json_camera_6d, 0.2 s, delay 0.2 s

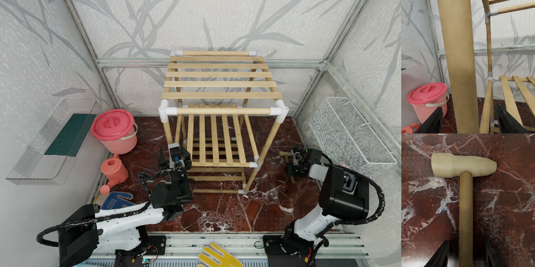R 478 191 980, 2 13 99, 100 4 -3, 43. L -105 48 655, -30 -83 47, 95 -21 23, 61. Camera 893, 1 -63 -78
{"right": {"position": [0.478, 0.191, 0.980], "rotation": [0.048, -0.990, 0.132, 0.999, 0.044, -0.027], "gripper": 0.043}, "left": {"position": [-0.105, 0.048, 0.655], "rotation": [0.094, -0.517, -0.851, 0.951, -0.207, 0.231], "gripper": 0.061}}

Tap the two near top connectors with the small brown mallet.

{"right": {"position": [0.476, 0.201, 0.983], "rotation": [0.049, -0.989, 0.141, 0.998, 0.045, -0.032], "gripper": 0.000}, "left": {"position": [-0.105, 0.042, 0.647], "rotation": [0.059, -0.508, -0.859, 0.953, -0.227, 0.199], "gripper": 0.000}}
